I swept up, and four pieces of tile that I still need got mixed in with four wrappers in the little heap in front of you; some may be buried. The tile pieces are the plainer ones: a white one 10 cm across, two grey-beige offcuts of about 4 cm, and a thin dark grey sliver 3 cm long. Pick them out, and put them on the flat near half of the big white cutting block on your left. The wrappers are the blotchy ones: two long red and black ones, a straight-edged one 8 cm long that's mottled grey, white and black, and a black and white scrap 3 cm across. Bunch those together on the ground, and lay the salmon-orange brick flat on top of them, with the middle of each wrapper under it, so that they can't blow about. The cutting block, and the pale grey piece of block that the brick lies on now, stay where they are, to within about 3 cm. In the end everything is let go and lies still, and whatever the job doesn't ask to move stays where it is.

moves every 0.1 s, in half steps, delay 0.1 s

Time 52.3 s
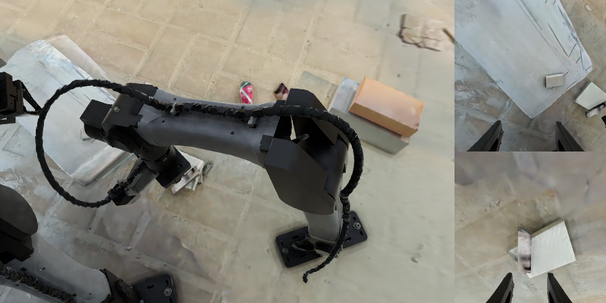C568 R472654300506600499432505573036 L406626320516597519596480519055

R506528499500496496500
R503520501
R503516501
R504514500
R506514499500496496500
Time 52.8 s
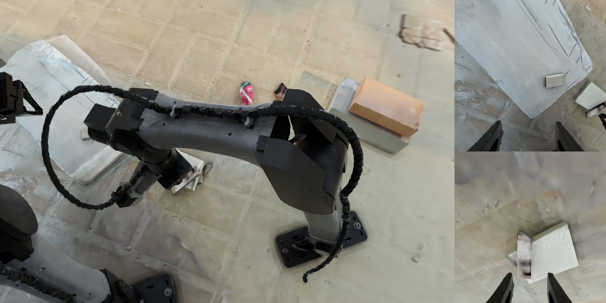C568 R472657300506600499431505572036 L406626320516597519596480519055

R506514499500496496500
R508512498500496496500
R508512498500496496500
R508512498500496496500
R508510498500498496500
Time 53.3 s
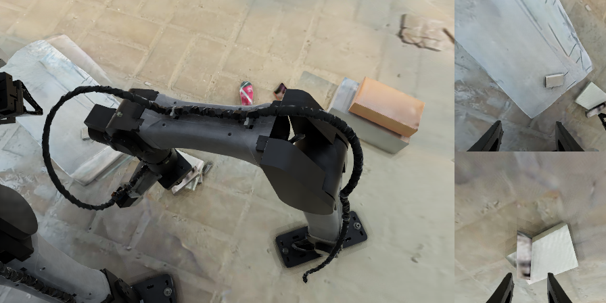C568 R472657300506600499431505572036 L406626320516597519596480519055

R506510499
R506510499
R506510499
R506510499
R506510499
R506510499
R506508499
R504504498
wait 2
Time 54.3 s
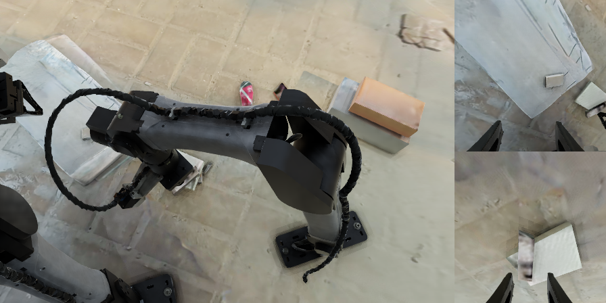C568 R473658300508600499430506571036 L406626320516597519596480519055

hold
R503504503497500493500
R507508506492504488500
R510508507492506486500
R511502506492508486500
R515496509489510485500
R512496508489512485500
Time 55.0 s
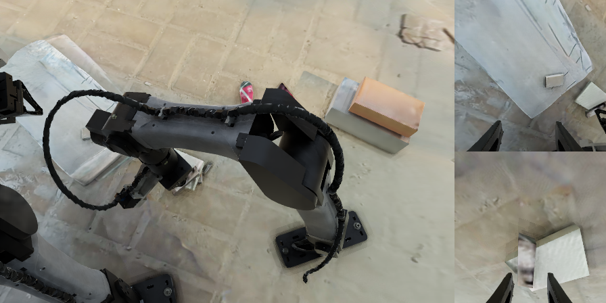C568 R474662301515599496431513572036 L406626320516597519596480519055

R513500505490510487500
R517504499489510490500
R515500495490508493500
R511502495491508495500
R510506493494506496500
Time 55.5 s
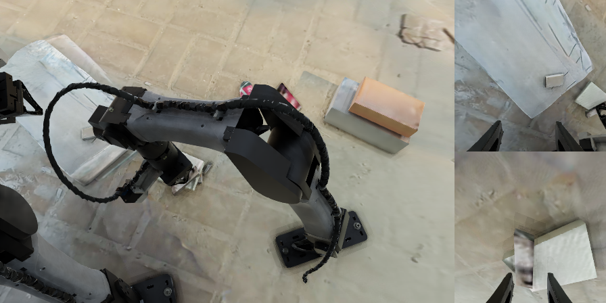C568 R475663303520598493434519573036 L406626320516597519596480519055

R512510492494506496500
R512514492494506496500
R508516494495506498500
R504514494496506500500
R500514491496506502500
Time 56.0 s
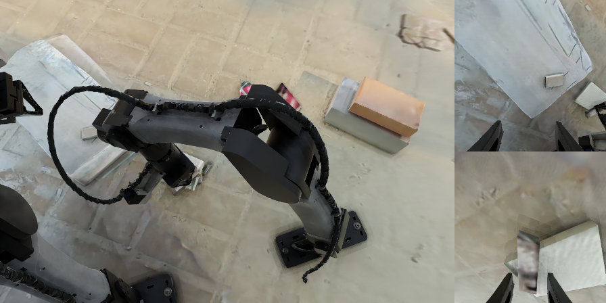C568 R477665302522597492435521573036 L406626320516597519596480519055

R497514488496506502500
R496512486496506502500
R495506489496506502500
R498504490496506500500
R498502490496506500500
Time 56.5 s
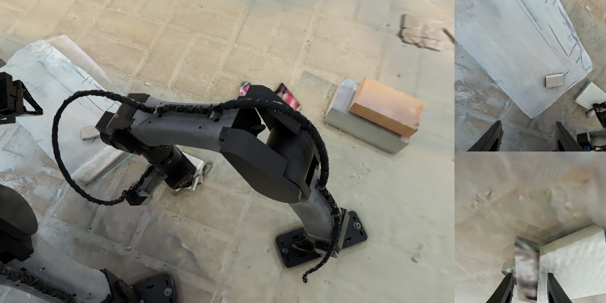C568 R477668302522597492436521574036 L406626320516597519596480519055

R498500492496504500500
R498500492496504500500
R498500492496504500500
R498500492496504500500
R498500492496504500500
R498500492496504500500
R498498492
R499498494
R500496496
R501496497
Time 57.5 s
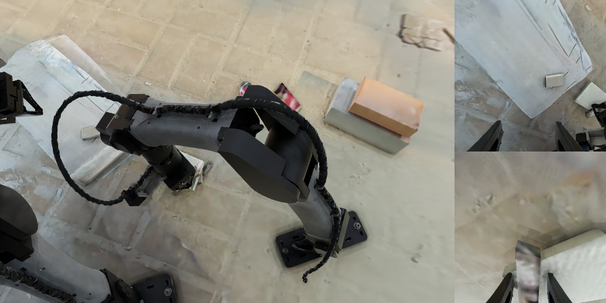C568 R477668301522597490437522574036 L406626320516597519596480519055

hold
hold
hold
hold
hold
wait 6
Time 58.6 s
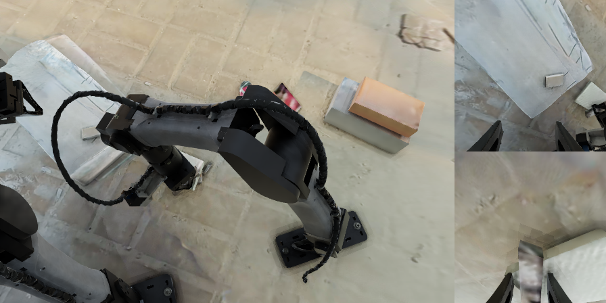C568 R477668300522597489437523574036 L406626320516597519596480519055

hold
R496498502501500502464
R498500501501500502464
R498500501501500502482
R498500501501500502485
R498500501501500502486
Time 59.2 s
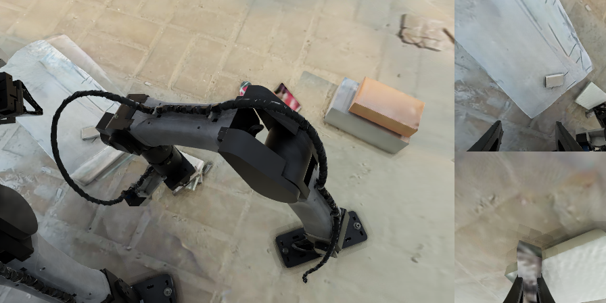C568 R477668301522597489437523574015 L406626320516597519596480519055

R498500501501500502486
R498500501501500502486
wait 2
R498474501501504502490
R498448501501506502490
R502440505502520504490
R511438510502532505490
R536450530502542504490 L525508497496492502538
R555462552503548503490 L549516493492482502538
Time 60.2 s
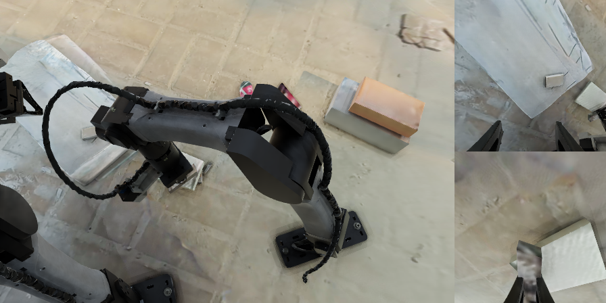C568 R476662301519598488443520580014 L406626320516597519596480519063

R554476550503540501490 L551514492492480502521
R554486546503536501490 L557510494491474504500
R546490543503532503490 L558512493490468507500
R541490543504532505490 L561518490487464506500
R539490552505534506490 L570520490487462506500
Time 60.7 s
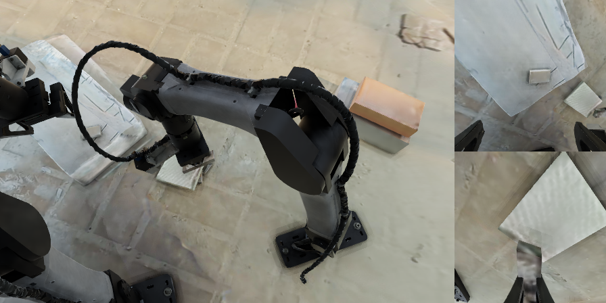C568 R486659310516598485465520592014 L419631318515598514594481530093

R541490556508536507490 L568520491487458506500
R538492551508534507490 L563520489487458506500
R538492551507536506490 L565520488486458504500
R537492553508536507490 L567522487486456504500
R537492551508536507490 L565522488488458503500
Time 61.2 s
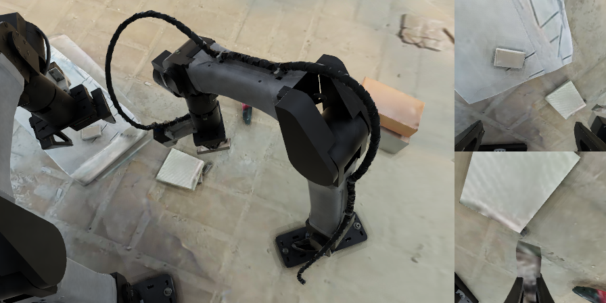C568 R495659320511598484487517598014 L435636316514599507587485548093

R539492552509536505490 L569522486487456501500
R539490552509536505490 L569522488487456501500
R537490551509534505490 L567522487487456501500
R539490552509536505490 L571524487487458501500
R540490554511536504490 L573524486487458500500
